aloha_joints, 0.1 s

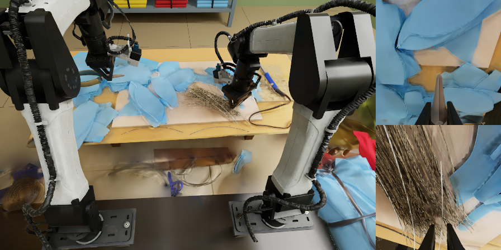R joints 5 112 79 -57 1 -28, 357 -200 35, 0 -1 -100, 55 -83 1, 14. L joints -2 126 122 -87 0 86, 421 216 126, -2 0 -100, -100 -4 2, 18. Camera -82 12 548, 57 -7 -82, -7 -100 3
[-0.031, 2.207, 2.131, -1.512, 0.000, 1.493, 0.20, 0.094, 1.956, 1.387, -1.001, 0.015, -0.497, 0.15]

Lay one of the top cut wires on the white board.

[-0.031, 2.207, 2.131, -1.512, 0.000, 1.493, 0.00, 0.088, 1.962, 1.370, -0.971, 0.017, -0.476, 0.15]
